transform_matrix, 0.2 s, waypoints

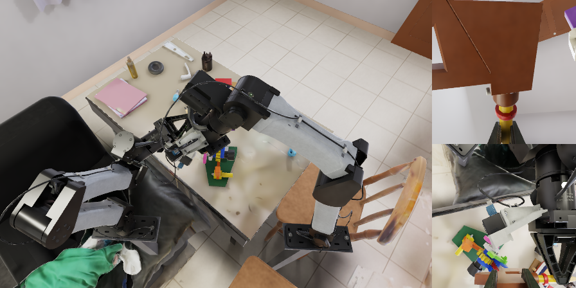R 152 75 307, 15 45 -88, 67 60 43, 23. L 256 106 277, 53 -80 28, 47 1 -88, 9. Camera -189 0 857, 53 3 -85, 5 -100 -1
right matrix: -0.725 0.672 0.152 0.152 0.655 0.604 0.454 0.075 0.213 0.428 -0.878 0.307; gripper: 0.023
left matrix: -0.706 0.471 0.529 0.256 -0.597 0.007 -0.802 0.106 -0.381 -0.882 0.276 0.277; gripper: 0.009

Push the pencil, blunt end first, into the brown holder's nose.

right matrix: -0.726 0.670 0.157 0.153 0.654 0.601 0.459 0.077 0.213 0.436 -0.875 0.309; gripper: 0.000
left matrix: -0.710 0.476 0.519 0.249 -0.589 0.004 -0.808 0.100 -0.387 -0.879 0.278 0.274; gripper: 0.000
